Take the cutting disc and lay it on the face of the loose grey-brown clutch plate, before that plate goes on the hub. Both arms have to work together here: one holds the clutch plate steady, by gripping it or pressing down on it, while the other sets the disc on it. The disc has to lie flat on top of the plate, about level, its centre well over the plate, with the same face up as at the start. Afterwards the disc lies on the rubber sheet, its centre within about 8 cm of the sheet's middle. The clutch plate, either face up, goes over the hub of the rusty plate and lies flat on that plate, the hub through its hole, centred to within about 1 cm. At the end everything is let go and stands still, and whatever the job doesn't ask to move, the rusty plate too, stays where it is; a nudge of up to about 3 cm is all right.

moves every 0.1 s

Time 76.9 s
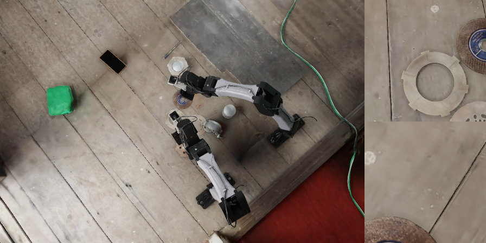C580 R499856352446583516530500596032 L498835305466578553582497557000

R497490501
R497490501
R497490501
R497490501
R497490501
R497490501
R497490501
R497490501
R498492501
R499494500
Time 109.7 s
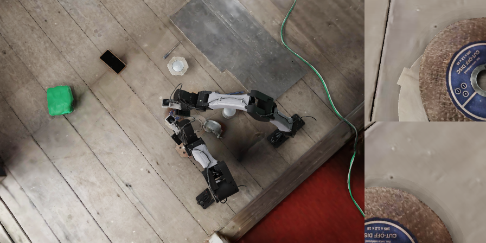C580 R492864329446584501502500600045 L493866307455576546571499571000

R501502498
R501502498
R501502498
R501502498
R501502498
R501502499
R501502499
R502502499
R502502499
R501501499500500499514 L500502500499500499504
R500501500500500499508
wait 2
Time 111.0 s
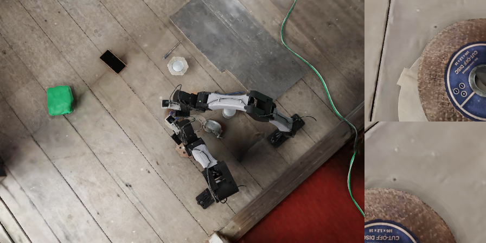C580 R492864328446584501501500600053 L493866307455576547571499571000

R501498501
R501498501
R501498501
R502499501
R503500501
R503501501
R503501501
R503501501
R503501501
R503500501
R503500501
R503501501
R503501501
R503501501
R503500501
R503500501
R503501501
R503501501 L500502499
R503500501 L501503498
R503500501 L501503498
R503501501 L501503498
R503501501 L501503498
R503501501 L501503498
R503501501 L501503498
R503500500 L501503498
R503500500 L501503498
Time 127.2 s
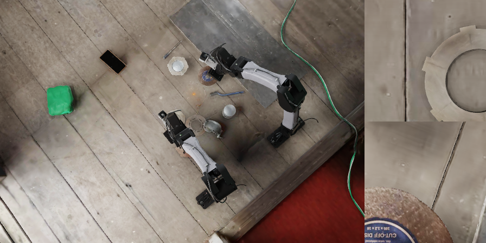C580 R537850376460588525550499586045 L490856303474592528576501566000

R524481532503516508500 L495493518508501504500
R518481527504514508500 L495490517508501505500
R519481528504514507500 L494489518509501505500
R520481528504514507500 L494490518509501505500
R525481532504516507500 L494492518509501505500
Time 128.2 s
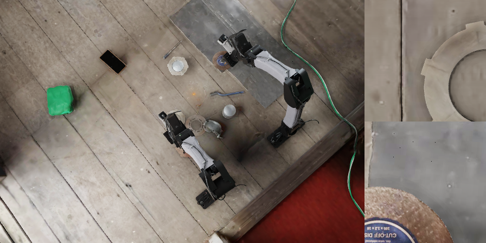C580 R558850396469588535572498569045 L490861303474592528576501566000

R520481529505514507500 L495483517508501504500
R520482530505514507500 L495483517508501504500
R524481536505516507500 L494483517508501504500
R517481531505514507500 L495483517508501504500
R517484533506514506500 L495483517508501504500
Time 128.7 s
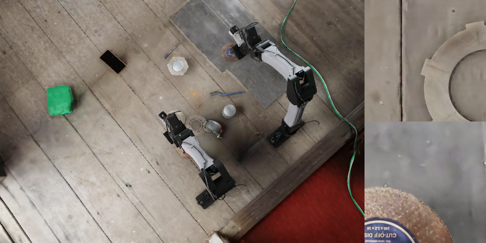C580 R569848405473588540581498559045 L490861303474592528576501566000

R518490534505515505500 L495482517508501505500
R523494538504516505500 L495482517508501504500
R518495533504514505500 L495482517508501504500
R515507529504511505500 L495482517508501504500
R509515524504507505500 L495482517508501505500
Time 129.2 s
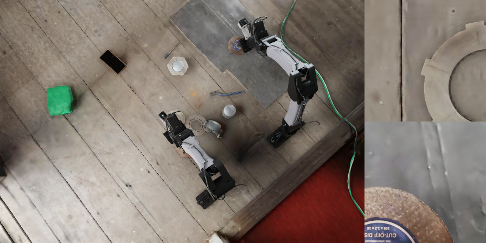C580 R578849414478587544587498549045 L490861303474592528576501566000

R506520523504505505500 L495482517508501505500
R506523519503504504500 L495483516508501504500
R506519516503503504500 L495483515507501504500
R501516512503502504500 L496484514507501504500
R497513509503501504500 L496484514507501504500
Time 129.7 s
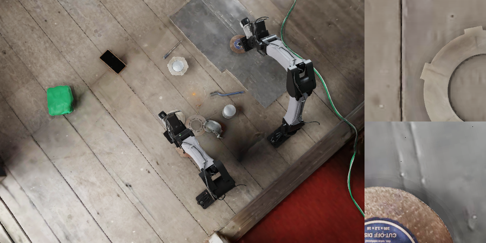C580 R582856418479587545589497546045 L490861304473592529576501565000

R495513507503501504500 L496484514507501504500
R496514506502501504500 L496484514507501504500
R496513505502501504500 L496484513506501503500
R496512505502501504500 L497485512506500503500
R496512505502501504500 L497485511505500503500
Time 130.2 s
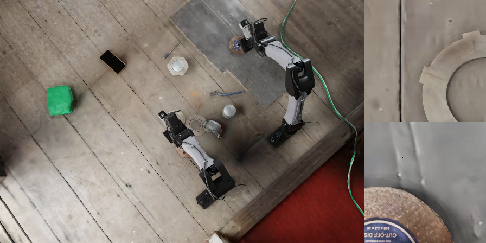C580 R582860419479586546589497546045 L490860304473591530576501565000

R496511505502501504500 L497486511505500503500
R496509504502501504500 L497486511505500503500
R497507504502501504500 L496485510505500503500
R497505504502501505500 L496485510505500503500
R496504504502502505500 L496486510505500503500
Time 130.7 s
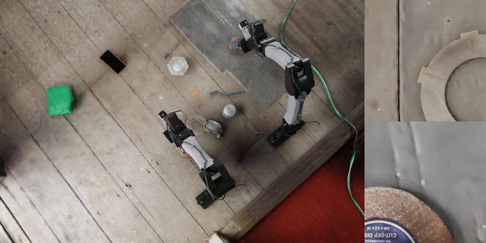C580 R582861419479586546588497547045 L490860305473591530576501565000

R496504504501502504500 L496485510505500503500
R496503504501502504500 L496486510505500503500
R496503504501501504500 L496486510505500503500
R496503504501502504500 L496486510505500503500
R496503504501502504500 L496485510505500503500
R496503504501502504500 L496485510505500503500
R496503504501502504500 L496486510505500503500
R496503504501502504500 L496486510505500503500
R496503504501501504500 L496486510505500503500
R497502502501501504500 L496486509505500503500
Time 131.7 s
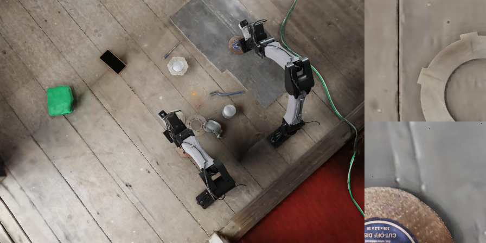C580 R581862420478585547588497547045 L490860305473591531576501565000

R498502501500501503500 L496486509505500502500
L497487508505500502500
L497487508504500502500
L497487508504500502500
L497487508504500502500
L497487508504500502500
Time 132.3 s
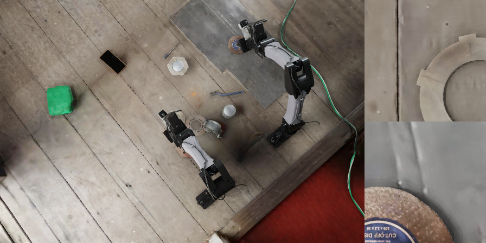C580 R581862420476585547589499546045 L490860305473591531576501565000

L497487508504500502500
L497488506504500502500
L498491504503500502500
L499494502
L499497502
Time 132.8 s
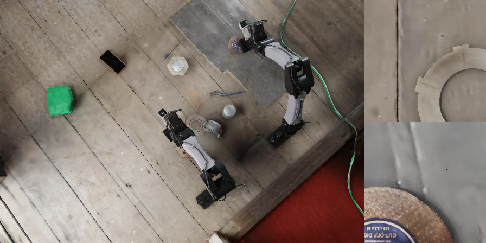C580 R581862420476585547589500546045 L489857307471590534576500565000

L499498501
L499498501
L499498501
L499498501
L499498501
L499498501
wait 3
R501500500500500500514 L499506502500497500538
R501500500500500500510 L498514504500494500538
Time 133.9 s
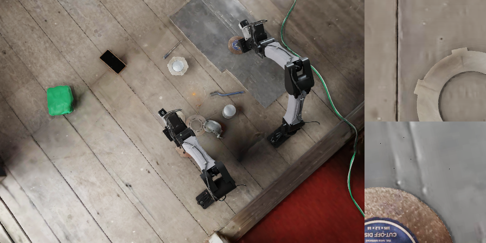C580 R581862420476585547589500546053 L489857308470589535576500565027

L497522505500492500522
L496530503499490499500
R499495500 L496535498496490499500
R499489501 L497536494495491499500
R497479506 L499532491495494499500
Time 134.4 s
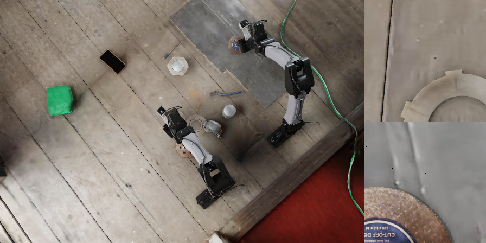C580 R581862420476585547589500545055 L488861312468587537571496570038

R494468511 L499530489494495499500
R494469511 L500526488494496499500
R495471510 L500524488494497499500
R497480503497500498500 L501523487493498499500
R497480503496500498500 L502523487493498499500
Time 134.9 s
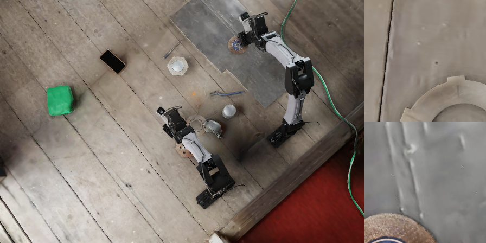C580 R579852425475583550589499545055 L487862313467587537570496572038

R498484502497500499500 L502523486493498499500
R498487500497500499500 L502523486493498499500
R498489499497500498500 L502523486493498498500
R498488501 L502523486492498498500
R497486502 L502523486492498498500
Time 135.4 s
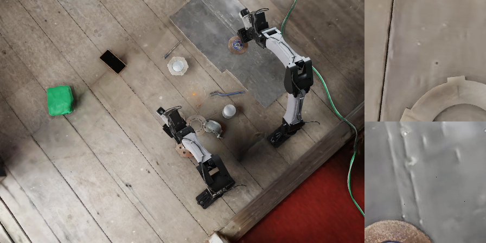C580 R578848427476584549589499545055 L487862313467587537570496572038

R497486502 L502523486492498498500
R497487501 L502522486493498499500
R498488502 L502522486493498499500
R499490500 L502520487493498499500
R499493499 L501515490495498499500
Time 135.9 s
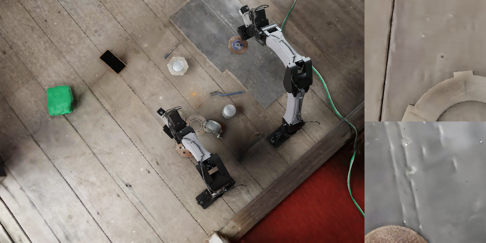C580 R578845429476584549589499545055 L487864312467588535569497572038

R499494498 L501514491495498499500
R499495498 L502514491495499499500
R499494499 L502514491495499499500
R499494499 L502514491495499499500
R498494499 L502514491495499499500
R498494499 L502514491495499499500
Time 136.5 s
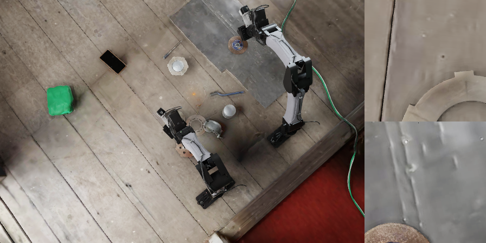C580 R578845428476584548589500545055 L487865312467588535569497572038

R499494500 L502514491495499499500
R499494500 L502512492496499499500
R499494500 L502508494497499499500
R498493499 L501503497
R498493499 L500503497
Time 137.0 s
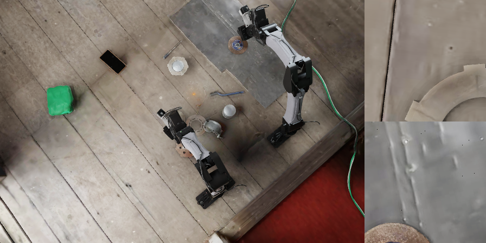C580 R578845428476584548589500545055 L488867310467589532569499573038

R499494500 L500503497
R500496499 L501503497
R500496500 L501503497
R500495500 L501503497
R500495500 L501503497
R500495500 L501503497
R500496500 L501503497
R500496500 L501503497
R500496500 L501503497
R500495500 L501503497
R499496500 L501503497
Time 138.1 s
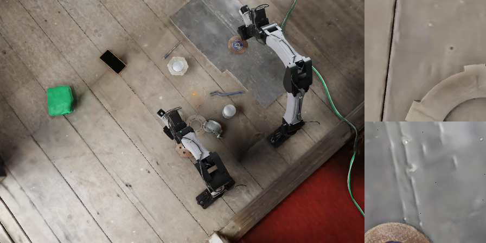C580 R578845428476585548589500545055 L488867310467589532568499573038

R500496500 L501503497
R500497500 L501503497
R501498500 L501503498499500500495
R500497500 L501503498499500500495
R500497500 L501503498499500499491
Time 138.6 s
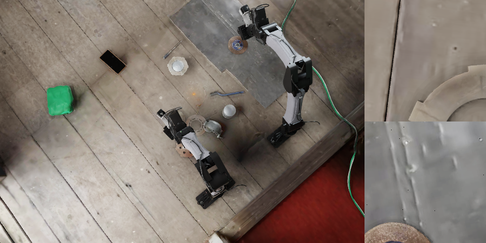C580 R578844428476585548589500545055 L487867310466589531568500573032

R500497500 L502502499500501499491
R500497500 L503502500500501498491
R500497500 L503502500500501498491
R500498500 L504502500500501498491
L504502500500501498491
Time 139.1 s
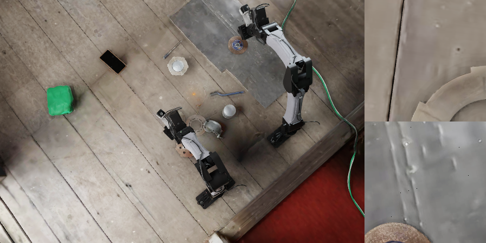C580 R578844428476585548589500545055 L487867310465588531568501574021

L504502500500501498495
L504502500500501498495
L504502500500501498495
L504502500500501497506
L504502500
